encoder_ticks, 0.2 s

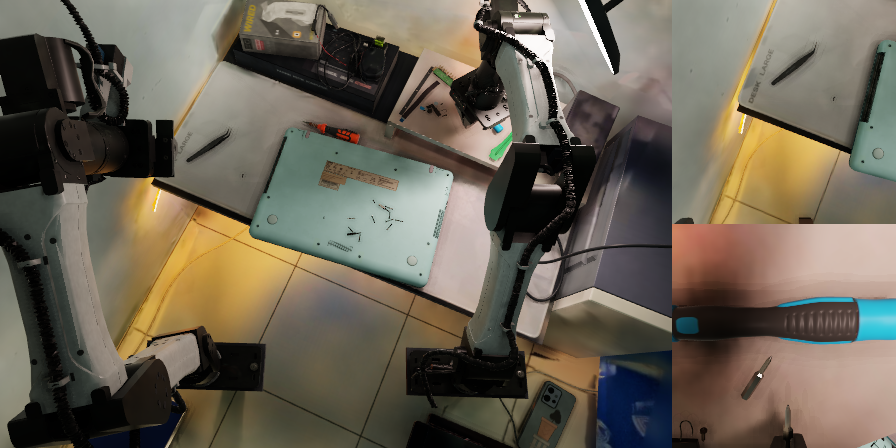R joints -1 132 121 -79 0 56, 448 -237 96, 0 0 -100, -84 -54 0, 3. L joints 13 76 98 -85 6 12, 269 275 313, 46 0 -89, 0 -100 0, 94. Camera -15 10 892, 31 0 -95, 3 -100 1
2038,3547,3428,1144,2045,2689,3,2199,2914,3161,1084,2117,2181,94

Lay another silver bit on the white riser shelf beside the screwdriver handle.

2029,3567,3416,1170,2047,2688,0,2199,2914,3161,1084,2117,2181,94
